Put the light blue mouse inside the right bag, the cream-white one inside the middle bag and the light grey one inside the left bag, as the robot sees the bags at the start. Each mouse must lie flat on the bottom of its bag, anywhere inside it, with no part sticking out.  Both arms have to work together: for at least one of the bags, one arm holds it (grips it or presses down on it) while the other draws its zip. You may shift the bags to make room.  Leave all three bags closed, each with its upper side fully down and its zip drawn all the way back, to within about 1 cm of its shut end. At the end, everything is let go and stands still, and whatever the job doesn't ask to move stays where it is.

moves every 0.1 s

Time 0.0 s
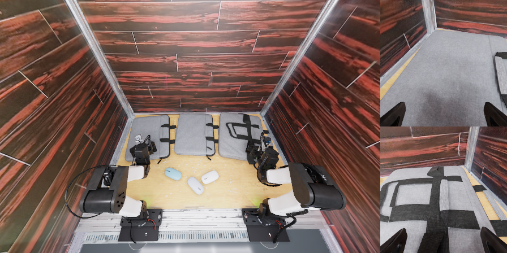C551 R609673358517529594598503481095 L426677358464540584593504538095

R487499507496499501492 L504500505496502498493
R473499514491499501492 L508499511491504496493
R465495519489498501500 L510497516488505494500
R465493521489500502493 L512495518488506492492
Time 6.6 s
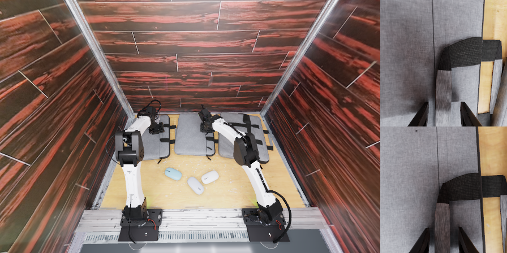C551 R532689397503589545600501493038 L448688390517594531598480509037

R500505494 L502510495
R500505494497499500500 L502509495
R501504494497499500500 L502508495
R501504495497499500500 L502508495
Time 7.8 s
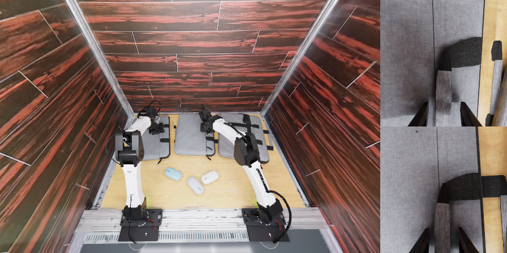C551 R532689397502589546600502493038 L448689390516594531598480509037

R501503497 L502506495
R501503497 L502506495
R501503499 L502506495
R501503499 L502506495
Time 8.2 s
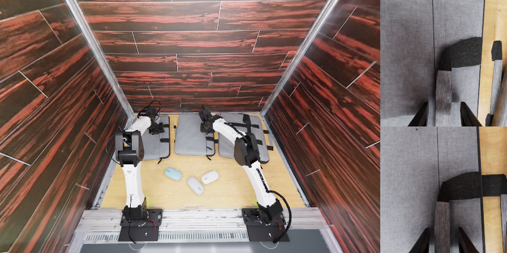C551 R533689396502589545600502493038 L448689390516594531598480509037

R501503499 L502506495
R501503500 L502506495
R501502500 L502506495
R501502500 L502506495
R501502500 L502506495
R501502500 L502506495
R500502500 L502506495
R501502500 L502506495
L502506495
R500502500500500500462 L502506495498501501463
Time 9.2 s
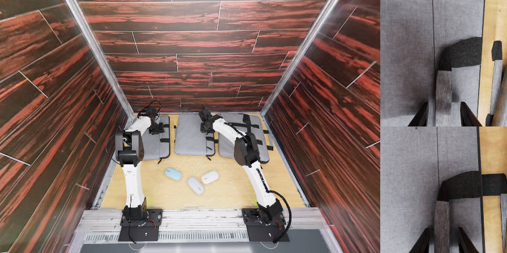C551 R533689396502590544600501493027 L448689390516594531598480509028

R500502500500500500462 L502506495498501501463
R499501501500500500484 L502505495498501500482
R500500502501501500484 L502505494498501500482
R500500502501501500484 L502505495498501500482
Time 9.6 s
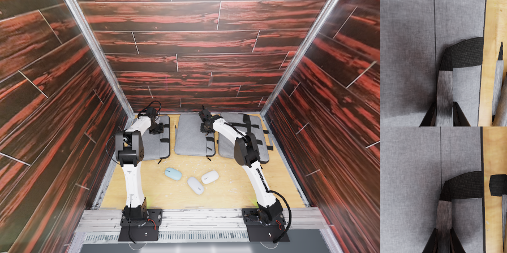C551 R533690396502590544600501494016 L448690390516594531598480509019

R500500502 L502504495
R499500502 L502504495
R499500502 L502504495
R499500502 L502504495
R499500502 L502504495
R499500502 L502504495
L502504495
L502504495
L502504495
L502504495
L502504494
L502504495
L502504495
R505494502 L502504495
R510486504500500501490 L502504495
R523487509500499501490 L502504495
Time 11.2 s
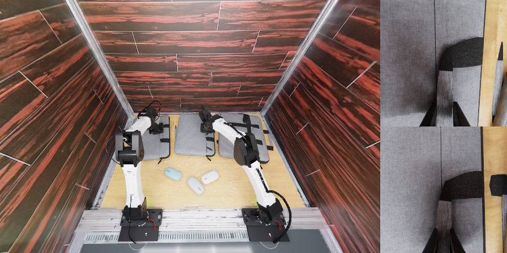C551 R533690396502590543600501494016 L448690390516594532598480509019

R534488514500497500490 L502504495
R535488515500497500490 L502504495
R543488517500496499490 L502504494
R546488517501495498490 L502504495
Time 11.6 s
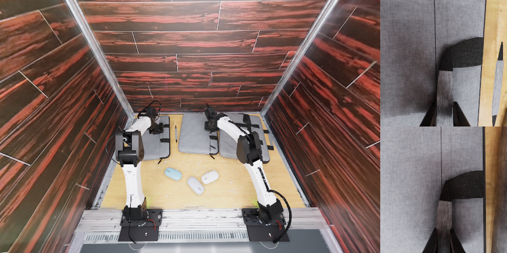C551 R540690399500591542600504493016 L448690390516594532598480509019

R538488514501494497490 L502504495
R544488515501494496490 L502504495
R549488516501494496490 L502504495
R544488515501494496490 L502504495
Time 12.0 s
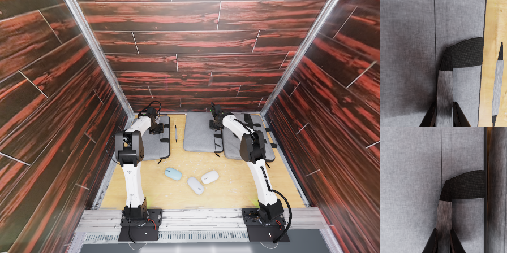C551 R549690403497591540600506495016 L448690390516594532598480509019

R545488515501494495490 L502504495
R541488515502494495490 L502504495
R537488513502494495490 L502504495
R534488512502494495490 L502504495
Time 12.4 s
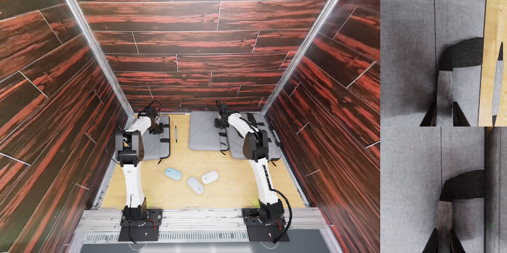C551 R558690406496592539600506497016 L448690390516594532598480509019

R529489510502495495490 L502504495
R523489508502495495490 L502504494
R518490506502496495490 L502504495
R513492504503497495490 L502504495
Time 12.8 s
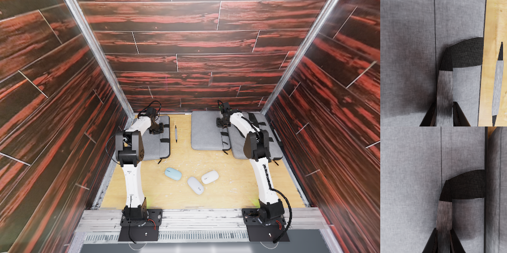C551 R560690407495592538600506499016 L448690390516594532598480509019

R510494503503497495490 L502504494
R508496502502497495490 L502504495
R506498501502497495490 L502504495
R504499500502497495490 L502504495
R502501500502497495490 L502504495
R502501500502497496490 L502504495
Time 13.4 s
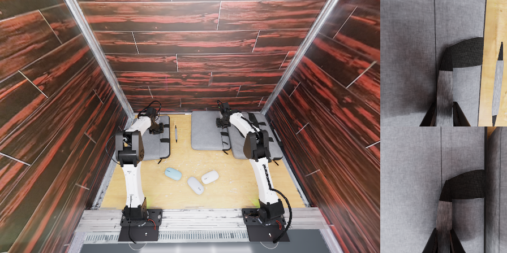C551 R560690407497592539600504499016 L448690390516594532598480509019

R504501500502497496490 L502504495
R505501500502497497490 L502504495
R505500501502497497490 L502504495
R505501500501497497490 L502504495
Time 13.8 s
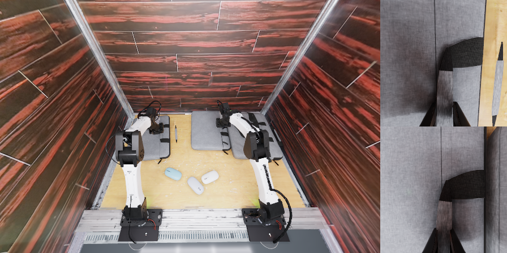C551 R560690407497592540600504499016 L448690390516594532598480509019

R504500500501497497490 L502504495
R504500500501497497490 L502504495
R504500500501497497490 L502504494
R505500500501497497490 L502504495
R504500500501497497490 L502504495
R505501500501497497490 L502504495
R504500500501497497490 L502504495
R505500500501497497490 L502504495
R504500500501497497490 L502504495
R504500500501497497526 L502504494
R504500500501497497526 L502504495
R505501500501497497521 L502504494
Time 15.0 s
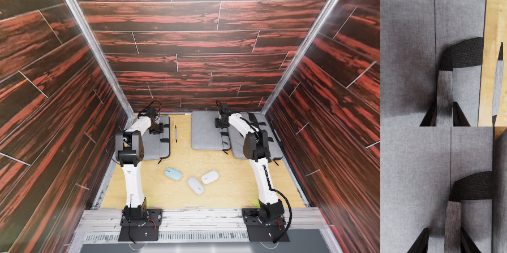C551 R558690407496591541600505500041 L448690390516594532598480509019

R511501499500498496500 L502504495
R511501499499498496500 L502504495
R511501499499498496500 L502504495
R511501499499498496500 L502504495
R511500499500498496500 L502504495
R509489499499500498500 L502504495
R507478499499502499500 L502504495
R504457496499501499500 L502504495
R500438493500500500500 L502504495
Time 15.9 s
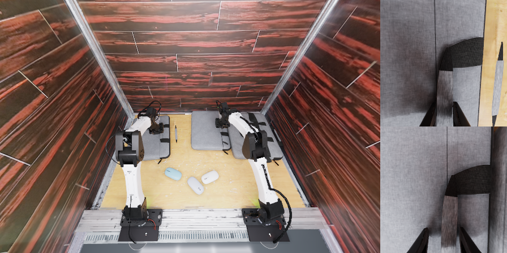C551 R559689405497594535600503499041 L448690390516594532598480509019

R488437487503494500500 L502504495
R477443480505490500500 L502504495
R471455471504486499500 L502504495
R472452483508487500500 L502504495
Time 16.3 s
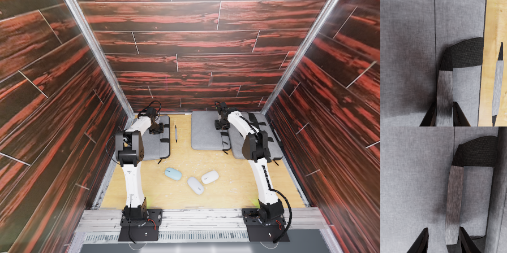C551 R556687396499597525600500503041 L448690390516594532598480509019

R469446490513486502508 L502504495
R469448491514486503508 L502504495
R466453485513484503500 L502504495
R471452497515487504500 L502504495
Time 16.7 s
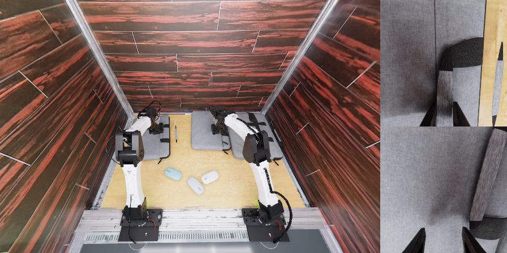C551 R549688386498598521599499514049 L448690390516594532598480509019

R466451497515486505500 L502504494
R465452495515485505500 L502504495
R463453488514484505500 L502504495
R468451495515486505500 L502504495
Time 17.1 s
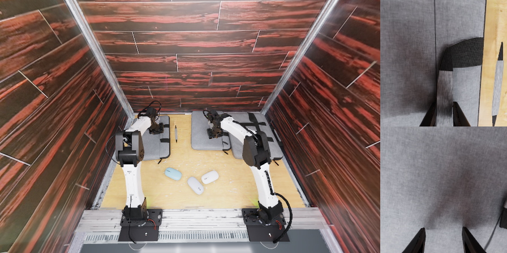C551 R541689378496598520597498525049 L448690390516594532598480509019

R466451495515486506507 L502504495
R465452494514485506507 L502504495
R462455487513484506500 L502504495
R468454494513487506500 L502504495
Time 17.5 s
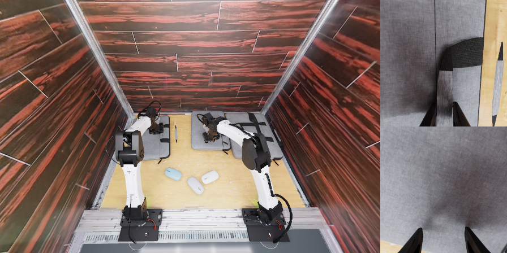C551 R535689372495598519594498534055 L448690390516594532598480509019

R466454492513486507500 L502504495
R465454491513486507500 L502504495
R461456485512484507500 L502504495
R467455492512487507500 L502504495
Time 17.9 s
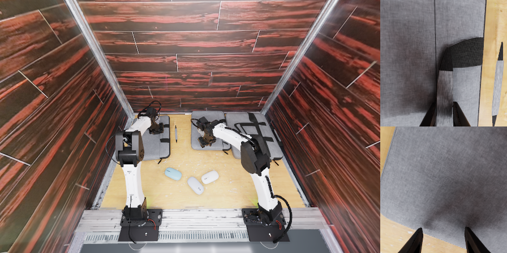C551 R526689363493598517589498546055 L448690390516594532598480509019

R465455491512486508507 L502504494
R464456489511485508507 L502504495
R461457483510484508500 L502504495
R467456491511487508500 L502504495
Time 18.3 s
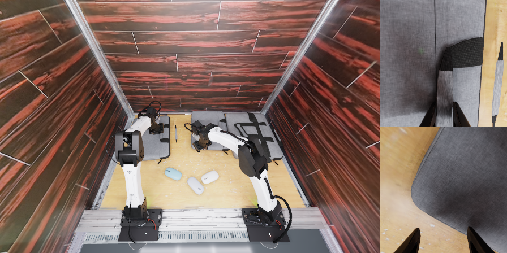C551 R519689357492599515584498554062 L448690390516594532598480509019

R466456487510486508500 L502504495
R465456485509485508500 L502504495
R461457480509484508500 L502504495
R468456487509487508500 L502504495
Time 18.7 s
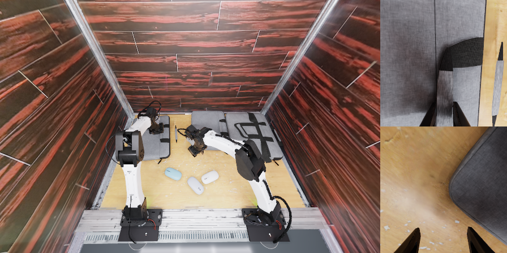C551 R511690349491599513577499563062 L448690390516594532598480509019

R465456485508486508508 L502504495
R464456484508486508508 L502504495
R459456481508484509500 L502504495
R465458488508487509500 L502504495
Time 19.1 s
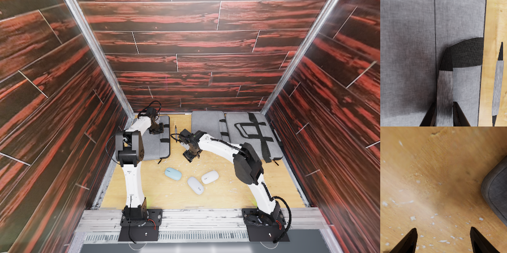C551 R503688340490599511569499573069 L448690390516594532598480509019

R464462485507486509500 L502504495
R463464484506486508500 L502504495
R458466480505484508500 L502504495
R465470486505487507500 L502504495
